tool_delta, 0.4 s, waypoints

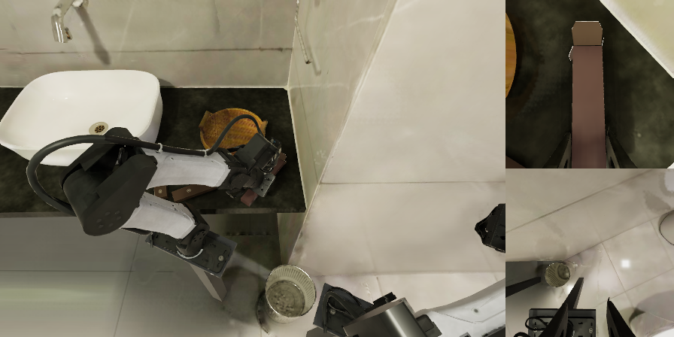R 401 437 169, 20 87 45, 91 0 -41, 35. L 26 676 421, 32 84 44, 80 1 -60, 32. Camera 705, 0 83 56, 100 0 0

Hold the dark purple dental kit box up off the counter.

R499500500499500500501 L501500500500500500513
